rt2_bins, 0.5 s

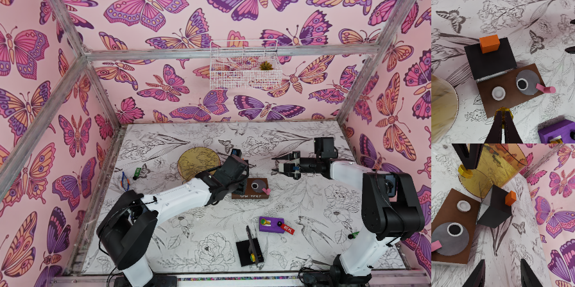R 388 -157 140, 31 87 -38, 77 1 64, 37. L 325 -9 136, 55 -37 -75, -37 -91 18, 3. Camera -117 66 887, 64 0 -77, -2 -100 -2

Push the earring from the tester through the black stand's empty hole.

0 108 153 141 155 138 110 151 103 144 155 93 153 114 255
